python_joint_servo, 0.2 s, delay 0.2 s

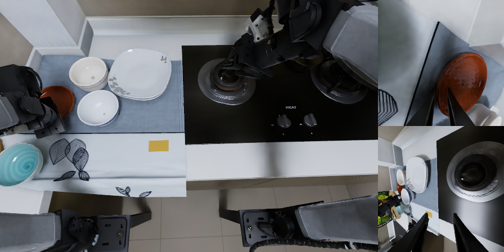R joints 7 95 79 -49 -27 19, 379 -130 167, 32 49 -81, -2 -85 -52, 46. L joints 18 95 45 -14 -16 -92, 315 401 19, 30 39 -87, 85 31 43, 24. Camera 61 -1 543, 39 -3 -92, -4 -100 2
right.servo_j([0.117, 1.658, 1.374, -0.852, -0.464, 0.329])
right.gripper.move(0.046)
left.servo_j([0.320, 1.662, 0.777, -0.246, -0.274, -1.599])
left.gripper.move(0.024)

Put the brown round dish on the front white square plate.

left.servo_j([0.319, 1.673, 0.769, -0.233, -0.274, -1.601])
left.gripper.move(0.008)
